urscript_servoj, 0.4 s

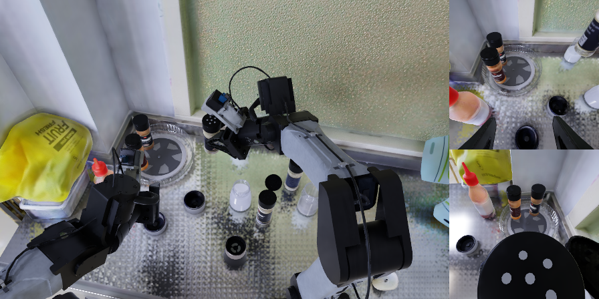R joints 7 86 59 -22 -44 -40, 358 -70 189, 39 75 -54, 89 -45 3, 37. L joints -43 48 30 -17 -24 -16, 253 90 172, 83 -20 -52, -24 -97 0, 62. Camera -139 -46 805, 60 -6 -80, -10 -100 0
servoj([0.1201, 1.4948, 1.0358, -0.3915, -0.7698, -0.7028]) # right
rq_move(152) # right
servoj([-0.7451, 0.8363, 0.5189, -0.2966, -0.4247, -0.2792]) # left
rq_move(85) # left

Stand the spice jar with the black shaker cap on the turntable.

servoj([0.2745, 1.6252, 1.0170, -0.2121, -0.6500, -0.5560]) # right
rq_move(255) # right
rq_move(83) # left
